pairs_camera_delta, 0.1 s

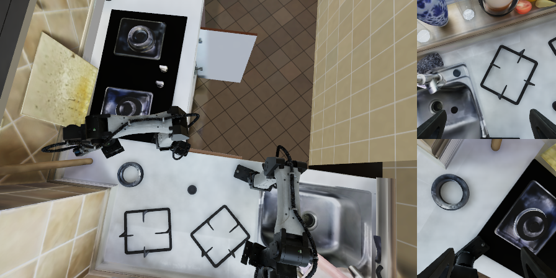R -390 17 820, -27 20 94, -47 -88 5, 76. L 164 418 686, -17 59 79, -92 -39 9, 94. Camera 1070, 0 -15 -99

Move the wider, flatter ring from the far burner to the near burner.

R: position x=+5 y=-43 z=+17 rotation rx=+3.3 ry=+3.2 rz=+5.5 grip=-5
